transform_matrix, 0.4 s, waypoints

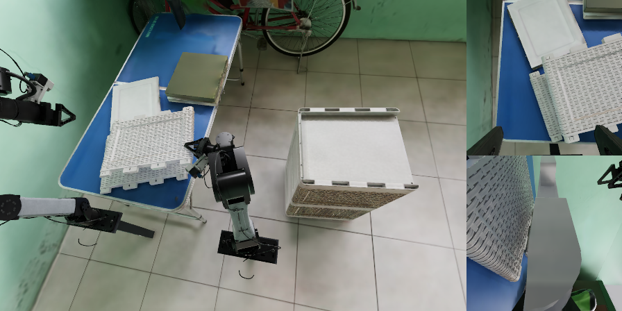R 311 -32 110, 16 98 -10, 7 9 99, 20. L 274 348 306, 48 -2 -88, 0 -100 2, 92. Camera -53 -341 864, 42 15 -90, 17 -98 -9
right matrix: -0.986 0.065 0.155 0.311 0.161 0.092 0.983 -0.032 0.050 0.994 -0.101 0.110; gripper: 0.020
left matrix: 0.877 -0.003 0.481 0.274 0.008 -1.000 -0.021 0.348 0.481 0.022 -0.876 0.306; gripper: 0.092

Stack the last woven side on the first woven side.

right matrix: -0.999 0.006 0.041 0.290 0.041 0.086 0.995 -0.002 0.002 0.996 -0.086 0.102; gripper: 0.000
left matrix: 0.876 -0.003 0.483 0.274 0.008 -1.000 -0.021 0.348 0.482 0.023 -0.876 0.306
